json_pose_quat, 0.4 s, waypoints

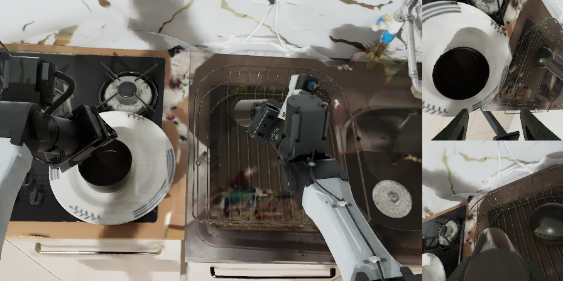R 443 -162 187, 82 18 -54, -8 -90 -43, 53. L 344 155 225, 34 -40 -85, 34 -79 51, 60. Camera -14 2 915, 47 -6 -88, -1 -100 7
{"right": {"position": [0.443, -0.162, 0.187], "rotation": [0.175, -0.866, 0.139, -0.447], "gripper": 0.053}, "left": {"position": [0.344, 0.155, 0.225], "rotation": [0.244, 0.937, 0.216, 0.128], "gripper": 0.060}}

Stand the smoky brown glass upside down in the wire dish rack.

{"right": {"position": [0.416, -0.249, 0.140], "rotation": [-0.007, -0.955, 0.069, -0.288], "gripper": 0.037}, "left": {"position": [0.322, 0.209, 0.172], "rotation": [0.017, 0.973, 0.141, 0.183]}}
